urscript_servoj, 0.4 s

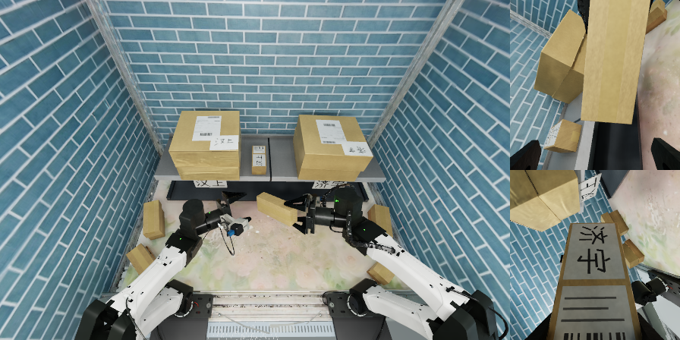R joints 27 59 41 -3 -44 97, 231 -53 263, 27 93 -25, -44 -12 -89, 62. L joints -20 56 27 21 41 64, 257 90 250, 47 -88 -11, -51 -17 -84, 93. Camera -103 70 881, 64 -2 -77, -1 -100 2
servoj([0.4781, 1.0342, 0.7210, -0.0444, -0.7765, 1.6969]) # right
rq_move(88) # right
servoj([-0.3518, 0.9761, 0.4769, 0.3579, 0.7180, 1.1175]) # left
rq_move(4) # left

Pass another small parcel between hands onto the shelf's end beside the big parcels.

servoj([0.2487, 0.8954, 0.9275, -0.8344, -0.7556, 1.1899]) # right
rq_move(198) # right
servoj([-0.0127, 0.5611, 0.4374, -0.2616, 0.6700, 0.8325]) # left
rq_move(0) # left
